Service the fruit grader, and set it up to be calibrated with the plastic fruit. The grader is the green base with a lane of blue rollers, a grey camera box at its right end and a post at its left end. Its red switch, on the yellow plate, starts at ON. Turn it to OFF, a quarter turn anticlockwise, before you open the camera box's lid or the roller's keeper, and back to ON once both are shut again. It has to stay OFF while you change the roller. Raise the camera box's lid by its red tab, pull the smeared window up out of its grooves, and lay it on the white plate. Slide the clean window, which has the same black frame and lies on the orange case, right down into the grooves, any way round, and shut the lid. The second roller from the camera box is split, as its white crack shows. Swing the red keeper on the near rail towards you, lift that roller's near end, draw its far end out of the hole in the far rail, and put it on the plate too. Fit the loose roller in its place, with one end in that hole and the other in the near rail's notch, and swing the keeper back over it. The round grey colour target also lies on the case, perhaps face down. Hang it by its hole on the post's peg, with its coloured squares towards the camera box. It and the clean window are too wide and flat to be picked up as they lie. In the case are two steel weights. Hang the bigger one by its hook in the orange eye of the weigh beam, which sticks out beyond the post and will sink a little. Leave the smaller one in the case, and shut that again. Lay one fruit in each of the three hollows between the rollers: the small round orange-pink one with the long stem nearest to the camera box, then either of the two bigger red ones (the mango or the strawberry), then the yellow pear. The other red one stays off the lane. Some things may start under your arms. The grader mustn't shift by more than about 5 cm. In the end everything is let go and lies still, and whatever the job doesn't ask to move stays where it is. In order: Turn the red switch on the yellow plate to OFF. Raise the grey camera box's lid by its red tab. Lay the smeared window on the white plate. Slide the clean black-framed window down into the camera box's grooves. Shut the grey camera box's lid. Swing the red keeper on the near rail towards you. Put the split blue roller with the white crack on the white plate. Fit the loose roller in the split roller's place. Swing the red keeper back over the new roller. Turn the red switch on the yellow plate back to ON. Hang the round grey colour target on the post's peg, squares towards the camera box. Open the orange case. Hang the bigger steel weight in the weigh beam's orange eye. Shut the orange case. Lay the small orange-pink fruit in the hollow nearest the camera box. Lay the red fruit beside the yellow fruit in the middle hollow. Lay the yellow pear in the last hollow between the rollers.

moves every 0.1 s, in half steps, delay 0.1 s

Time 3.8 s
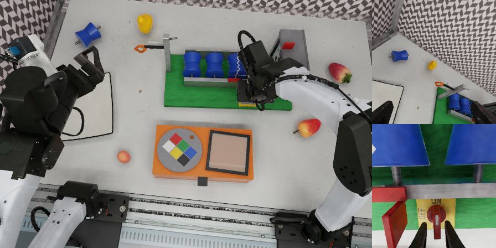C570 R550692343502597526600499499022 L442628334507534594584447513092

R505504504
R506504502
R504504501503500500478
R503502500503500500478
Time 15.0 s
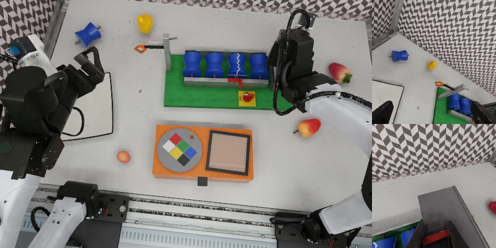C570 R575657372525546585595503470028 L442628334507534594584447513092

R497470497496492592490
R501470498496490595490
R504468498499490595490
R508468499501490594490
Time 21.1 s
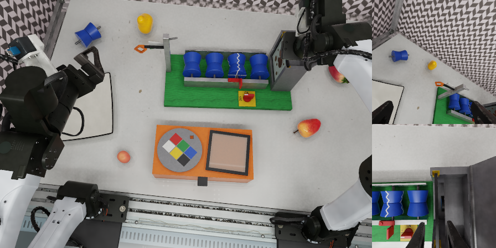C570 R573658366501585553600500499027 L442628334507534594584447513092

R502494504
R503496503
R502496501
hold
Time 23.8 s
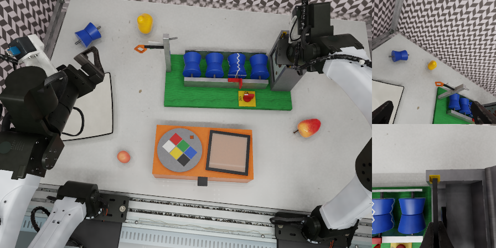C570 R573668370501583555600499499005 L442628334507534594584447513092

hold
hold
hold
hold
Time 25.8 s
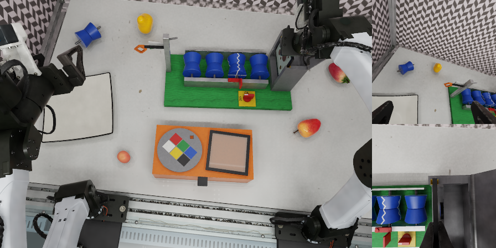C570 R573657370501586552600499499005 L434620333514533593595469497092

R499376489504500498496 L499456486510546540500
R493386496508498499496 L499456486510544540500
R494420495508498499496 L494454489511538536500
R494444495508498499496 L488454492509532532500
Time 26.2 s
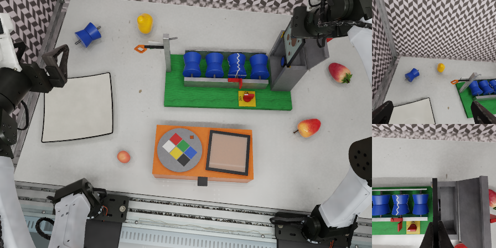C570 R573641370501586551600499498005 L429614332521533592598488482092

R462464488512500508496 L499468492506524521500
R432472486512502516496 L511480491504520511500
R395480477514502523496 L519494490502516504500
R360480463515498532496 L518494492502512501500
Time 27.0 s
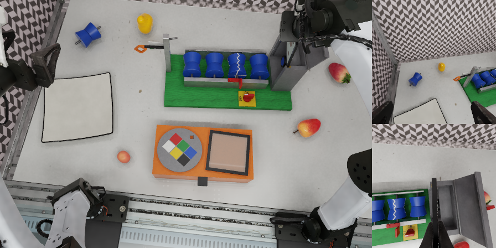C570 R569640368517579558599486490006 L427611333529534590595498470092

R191528416490472600494 L503494497
R172534407486466607492 L503494497
R153534398482462617489
R134534390479458625486
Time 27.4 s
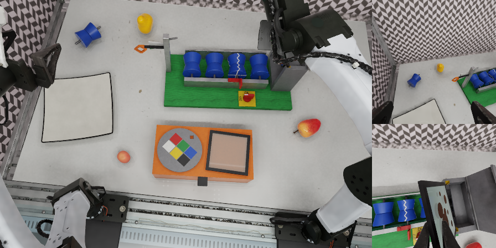C570 R558642365521574564598484486016 L428610332530533590595498469092

R107536382477452636484
R079538374475448641482
R081540381474446645480
R200520415486468602500
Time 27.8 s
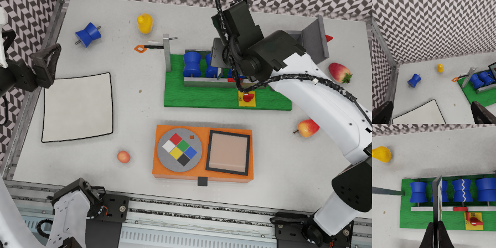C570 R516652352482580558598521503005 L428610332530533590595499469092

R307484469498492578500
R344454502508502570500
R335448497512498569496
R323452483513492567496
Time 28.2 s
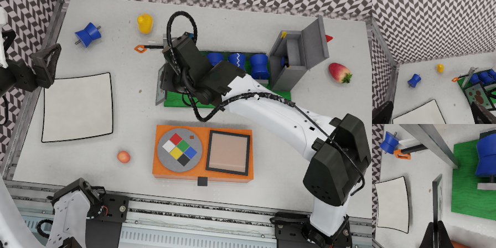C570 R486665344456576547588548504005 L428610332530533590595499469092

R316450480513490567496
R319438485514492568496
R324430492516492570496
R332440486514492566496
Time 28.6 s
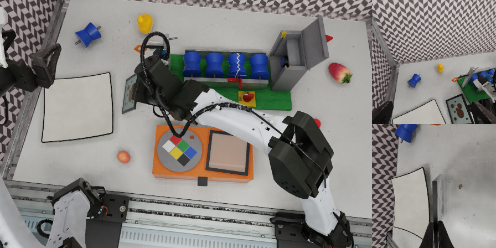C570 R463673340441568545577563506005 L428610332530533590595499469092

R350450486512492556496
R360460481509490548496
R378470481508488536496
R397480484507488525496
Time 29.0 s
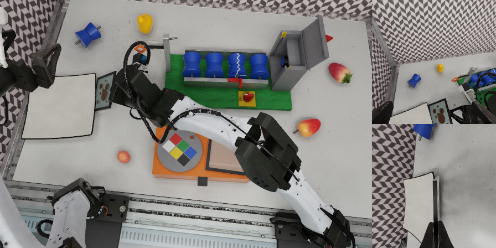C570 R445677342432556547566575507005 L428610332530533590595499469092

R413482490508488521496
R419486493510490516496
R439480484508490512496
R456476475506490508496
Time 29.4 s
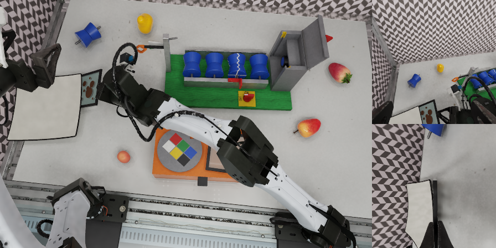C570 R435680346428550548560579508005 L428610332530533590595499469092

R469474465505488507496
R472472465505488504496
R472472465505488504496
R472472465506488505496
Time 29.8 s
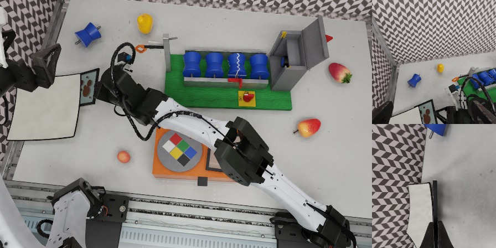C570 R433681347427549548559580509005 L428610332530533590595499469092

R475474468506490505496
R475476470505490507496
R481476476503492505496
R486478485502494507496
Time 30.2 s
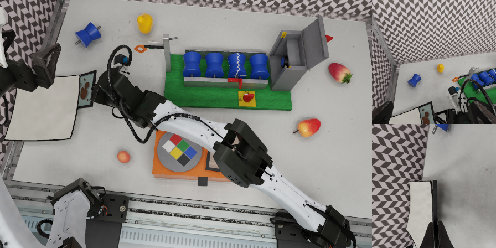C570 R431680343426549547560579511005 L428610332529533590595499469092

R494478498500498506496
R501480508500500506496
R504480511500502506496
R502480513500502506496
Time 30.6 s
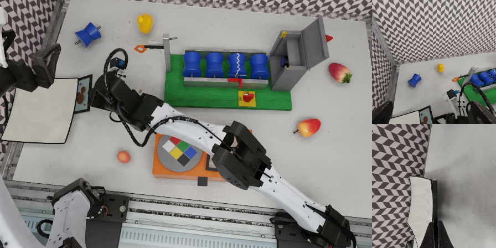C570 R430680341425549545559579513005 L428610332529533590595499469092

R502480513502502504496
R502480513502502504496
R502480513503504505496
R504480511503504505496
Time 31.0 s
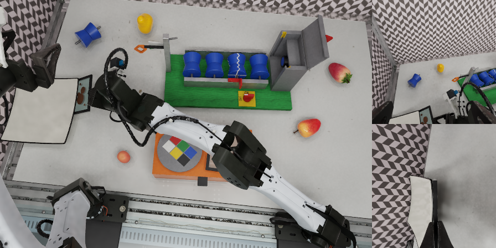C570 R430680341425549544559580513005 L428610332529533590595499469092

R502482510503504505496
R502482510503504505496
R501482508
R500482506
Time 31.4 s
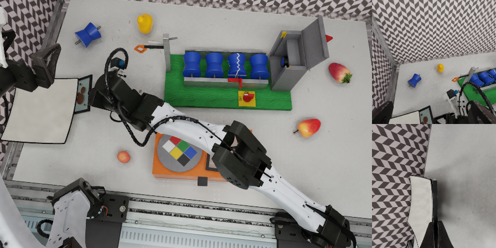C570 R430681341424549544559580513005 L428610332529533590595499469092

R499482504
R499482504
R500482503
R500482503
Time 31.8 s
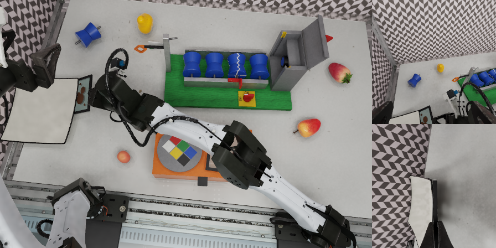C570 R430681341424548544558580513005 L428610332529533590595499469092

R500482503
R500482503
R500482503
R500484503
R500484503
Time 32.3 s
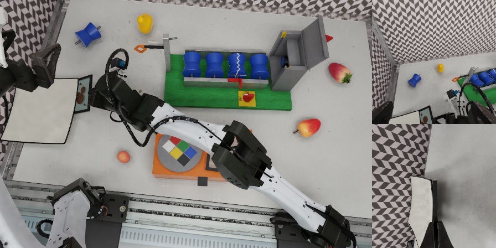C570 R430681341424548544558580513005 L428610332529533590595499469092

R500484503
R499486502
R499490502
R497496500
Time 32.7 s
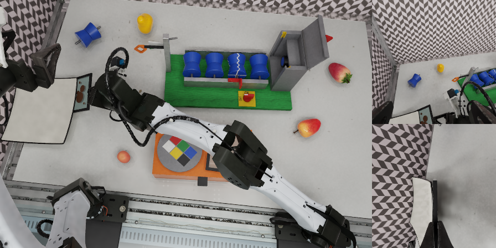C570 R430679341424547545558581513005 L428610332529533590595499469092

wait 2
R506500505
R514500512
R519504509
R520506507
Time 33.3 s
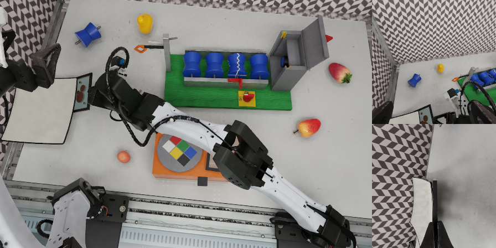C570 R430679341424547545558580513005 L428610332529533590595499469092

R519508506
R516506503
R514506499502496504496
R514504499502496504496
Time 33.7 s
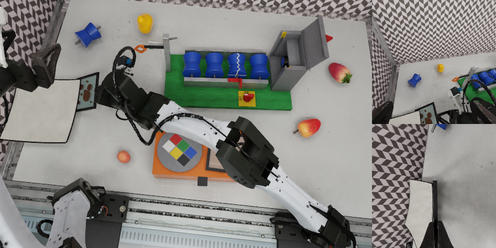C570 R435680343426548546559580511005 L428610332529533590595499469092

R514506499503496503496
R514508499503496503496
R516510500503494503496
R516512500502494501496
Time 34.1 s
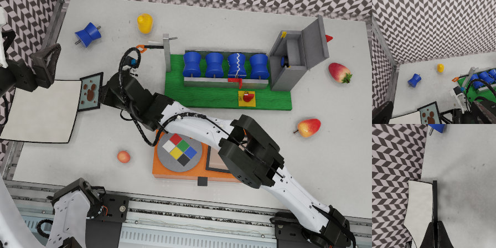C570 R437681343425547547558580512005 L428610332529533590595499469092

R517514502
R518516500
R524520500
R530522499
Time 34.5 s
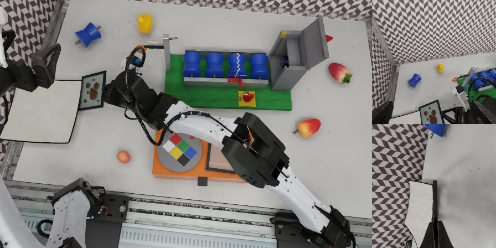C570 R440679344424545547557581513005 L428610332529533590595499469092

R537526500
R540528500498496496496
R544536498497496492496
R544540498495496490496
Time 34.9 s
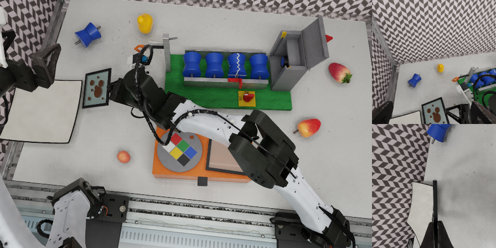C570 R445677345423543548555583514005 L428610332529533590595499469092

R545528491494496489496
R546516487494496489496
R546498481494496489496
R543486479495496490496
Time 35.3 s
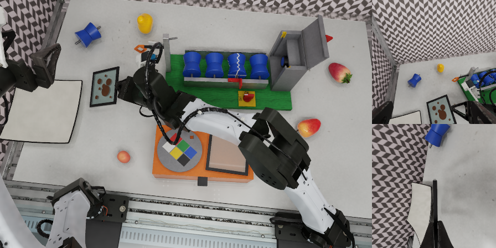C570 R451674345424543548555582513005 L428610332529533590595499469092

R542488476494496489496
R544500474489496485496
R546516466486496480496
R548528457484494476496
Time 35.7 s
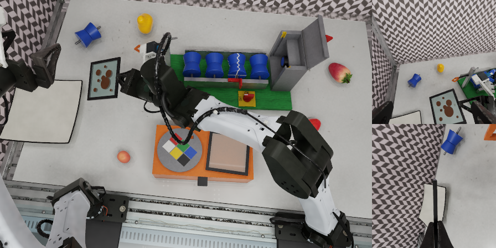C570 R455659343422538549551584516005 L428610332529533590595499469092

R556534442481496473496
R561532434481496470496
R566530425481496470496
R566528422481496470496
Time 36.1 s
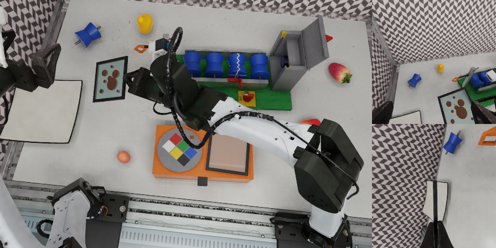C570 R463649337422540549553583515005 L428610332529533590595499469092

R565532419481498470496
R567538423479500469496
R580546439478506467496
R590550454477510469496
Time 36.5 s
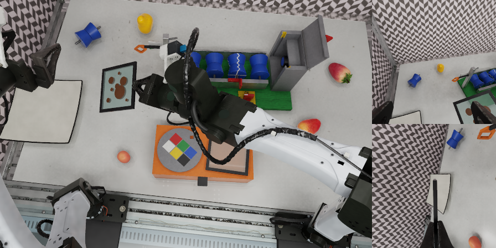C570 R472638325422542547554582516005 L428610332529533590595499469092

R602556472478516470496
R605562483478518470496
R608570498477522472496
R610574514477524472496
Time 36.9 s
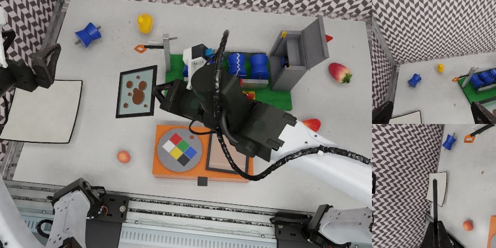C570 R485631320426544550556582511005 L428610332529533590595499469092

R613580519477526472496
R610580520476526473496
R607578517477524475496
R606574516476524476496
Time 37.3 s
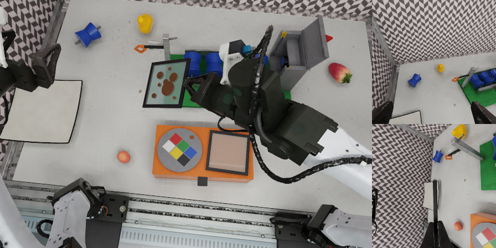C570 R503628323433546558558581503005 L428610332529533590595499469092

R606574516476524476496
R605572517474524478496
R596574518474522478496
R587574515476520479496
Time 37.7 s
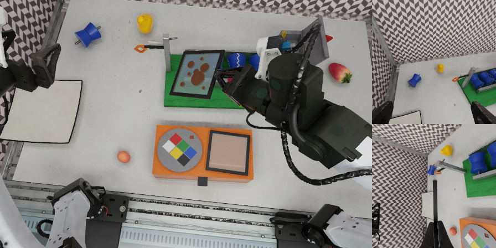C570 R520624327441546567558581495005 L428610332529533590595499469092

R554582508475512480496
R526588501473504479496
R505592497473500479496
R500592497475498480496
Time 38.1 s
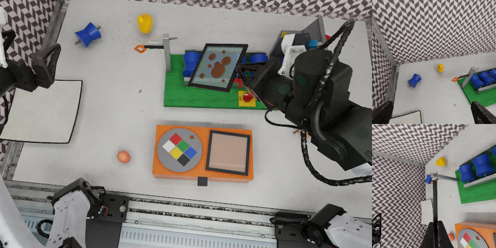C570 R529623329447546571558581491005 L428610332529533590595499469092

R498588499475498480496
R498588499476498482496
R498582499478498483496
R498566499481498486496
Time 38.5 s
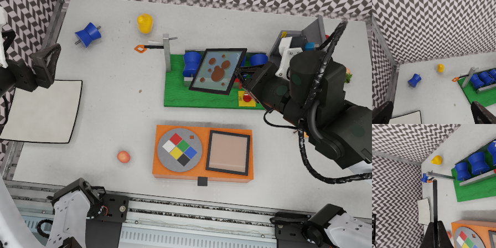C570 R529627329448551569560579487005 L428610332529533590595499469092

R500536497488498492496
R498508499
R500494500
R500492503
